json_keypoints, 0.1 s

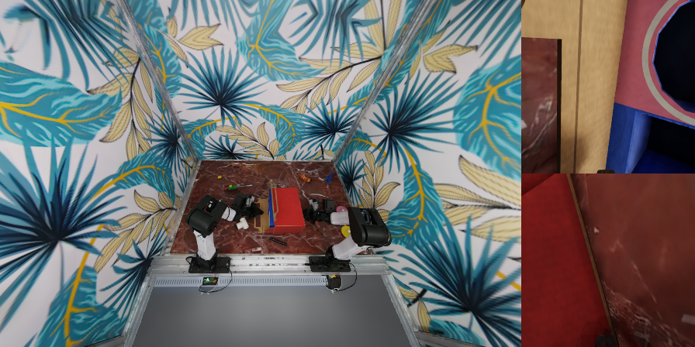R 274 -199 18, 38 73 -57, -27 -50 -82, 0. L 277 39 25, 16 -85 -50, 11 -49 86, 0. Camera -105 62 890, 63 -2 -78, -1 -100 2
{"right": {"points": [227.7, -286.3, 86.8, 276.6, -194.2, 26.5, 271.2, -204.3, 10.0]}, "left": {"points": [257.2, 140.6, 85.2, 278.0, 33.8, 33.5, 275.7, 43.6, 16.2]}}

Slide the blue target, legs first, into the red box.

{"right": {"points": [227.9, -286.5, 86.7, 276.7, -194.3, 26.5, 271.3, -204.4, 10.0]}, "left": {"points": [259.1, 139.3, 86.4, 280.6, 32.7, 34.7, 278.4, 42.5, 17.4]}}
